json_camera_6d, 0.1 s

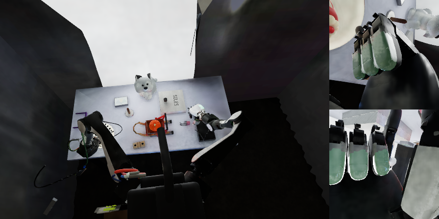R 201 78 1364, -52 56 64, 34 83 -45, 34, tips 30 96 69, 35 40 76, 15 70 -3, 30 67 -19, 44 66 -31. L -427 185 1265, -39 24 89, 59 -67 44, 91, tips 2 -134 85, 2 -19 91, 16 -80 19, 36 -79 13, 54 -79 7. Camera 1281, -1 -48 -88
{"right": {"position": [0.201, 0.078, 1.364], "rotation": [0.783, 0.020, 0.622, 0.337, 0.827, -0.450], "gripper": 0.034, "thumb": [0.030, 0.096, 0.069], "index": [0.035, 0.040, 0.076], "middle": [0.015, 0.070, -0.003], "ring": [0.030, 0.067, -0.019], "little": [0.044, 0.066, -0.031]}, "left": {"position": [-0.427, 0.185, 1.265], "rotation": [-0.708, -0.696, -0.119, 0.589, -0.675, 0.444], "gripper": 0.091, "thumb": [0.002, -0.134, 0.085], "index": [0.002, -0.019, 0.091], "middle": [0.016, -0.080, 0.019], "ring": [0.036, -0.079, 0.013], "little": [0.054, -0.079, 0.007]}}

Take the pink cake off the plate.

{"right": {"position": [0.201, 0.079, 1.364], "rotation": [0.783, 0.020, 0.622, 0.337, 0.826, -0.451], "gripper": 0.040, "thumb": [0.030, 0.096, 0.069], "index": [0.035, 0.041, 0.076], "middle": [0.015, 0.070, -0.003], "ring": [0.030, 0.067, -0.019], "little": [0.044, 0.066, -0.031]}, "left": {"position": [-0.427, 0.185, 1.265], "rotation": [-0.708, -0.696, -0.119, 0.589, -0.675, 0.444], "gripper": 0.096, "thumb": [0.002, -0.133, 0.085], "index": [0.002, -0.019, 0.091], "middle": [0.016, -0.080, 0.019], "ring": [0.036, -0.079, 0.013], "little": [0.054, -0.079, 0.007]}}
